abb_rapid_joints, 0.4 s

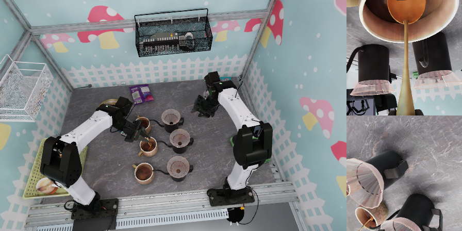R joints 8 99 89 -64 -22 35, 361 -189 180, 18 41 -89, -36 -82 -45, 39. L joints -26 99 76 -58 43 -93, 258 56 149, -20 -66 -72, 92 -39 10, 16. Camera -137 -48 933, 55 -3 -84, -8 -100 -2
T_ROB_R: MoveAbsJ [8.1,99.0,88.7,-64.2,-22.2,34.9], vmax, fine, tool0;
T_ROB_R: g_MoveTo 39.4;
T_ROB_L: MoveAbsJ [-25.7,99.4,75.8,-58.3,43.1,-93.2], vmax, fine, tool0;
T_ROB_L: g_MoveTo 16.4;

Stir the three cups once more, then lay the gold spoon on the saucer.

T_ROB_R: g_MoveTo 39.5;
T_ROB_L: MoveAbsJ [-26.4,97.0,71.0,-55.1,43.0,-94.2], vmax, fine, tool0;
T_ROB_L: g_MoveTo 0.0;
